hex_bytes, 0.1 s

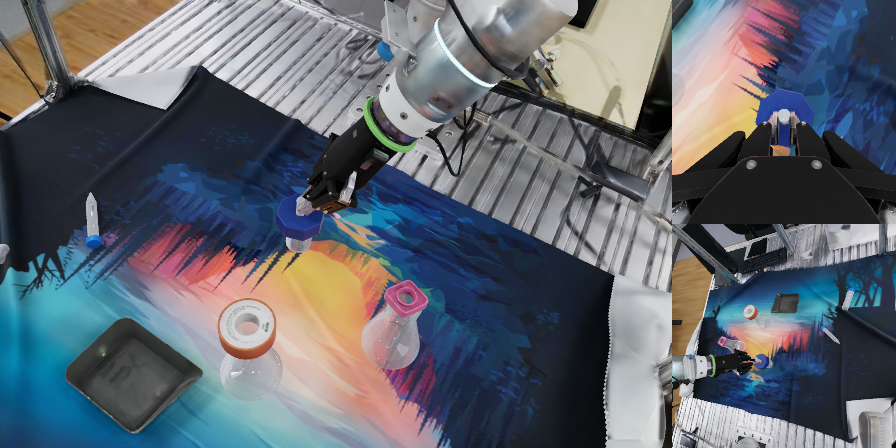R 21 667 546, -50 86 0, -1 0 100, 12. Camera 782, 7 79 60, 100 -9 0

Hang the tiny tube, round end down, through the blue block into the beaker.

7FE7F880D8058087FEFEB
